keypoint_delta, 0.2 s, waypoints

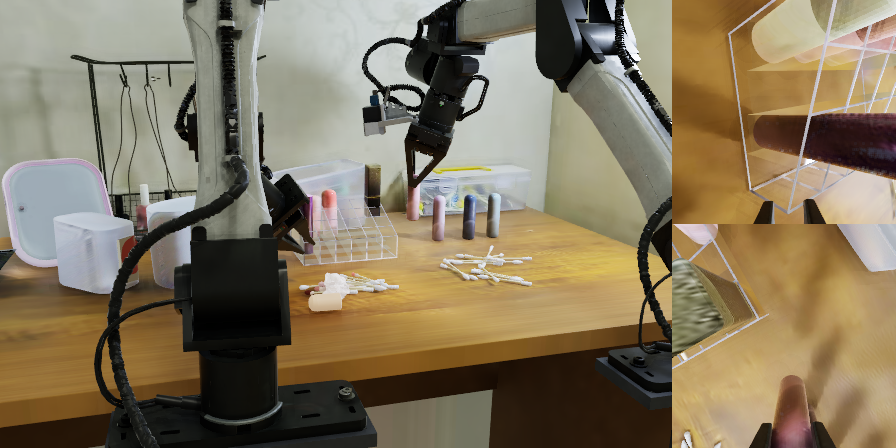R 126 187 1031, -30 95 10, 23 -3 97, 20. L -47 255 894, 51 68 53, 76 -64 10, 15. Camera 292, 0 25 97, 100 0 0

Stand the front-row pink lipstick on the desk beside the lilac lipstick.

R504525504506501493505505484 L500500500496503500503497500
